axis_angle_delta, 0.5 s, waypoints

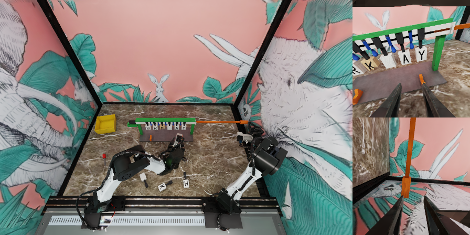R 415 -523 166, 98 21 3, -4 7 100, 41. L 353 -73 89, 98 -12 -17, -14 -98 -13, 42. Camera -118 -55 897, 63 -1 -78, 0 -100 1

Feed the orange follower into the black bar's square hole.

right position: 0.0 -0.3 -1.4; rotation: 0.81 0.55 -0.21 5.5; gripper: 4.2
left position: 2.7 0.2 0.0; rotation: -0.60 -0.51 0.61 5.4; gripper: 4.1
